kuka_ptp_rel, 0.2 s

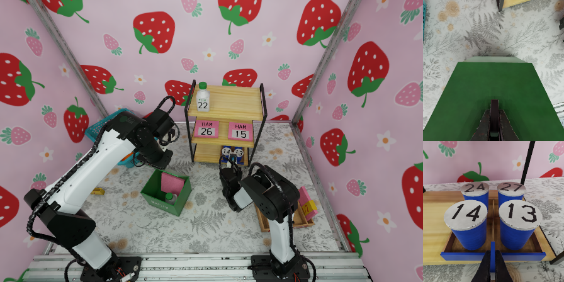R joints 33 117 36 61 40 13, 419 -159 48, 96 -14 -26, -15 -99 0, 4. L joints -34 102 113 -92 -3 -13, 289 118 239, 16 -5 -99, -36 -93 -1, 9. Camera -52 -59 791, 63 0 -77, -1 -100 0

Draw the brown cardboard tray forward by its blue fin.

R: PTP_REL {A1 2.39, A2 -3.21, A3 -3.60, A4 -0.46, A5 2.79, A6 1.72}
R: GRIP(0.0)
L: GRIP(2.4)
